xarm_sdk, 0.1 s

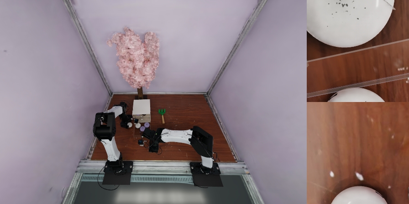R 139 71 32, 1 20 -98, 100 1 1, 70. L 329 287 21, -2 -17 -99, -99 17 -1, 68. Camera -116 50 876, 64 2 -77, 1 -100 -1
right.set_servo_cartesian([138.7, 71.0, 31.7, 179.2, -11.6, 90.5])
right.set_gripper_position(683)
left.set_servo_cartesian([329.4, 287.0, 20.5, -179.5, -9.7, -99.9])
left.set_gripper_position(658)

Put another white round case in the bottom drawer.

right.set_servo_cartesian([138.1, 68.2, 17.3, 179.7, -10.0, 90.4])
right.set_gripper_position(687)
left.set_servo_cartesian([329.2, 287.0, 20.1, -179.5, -9.7, -99.9])
left.set_gripper_position(663)
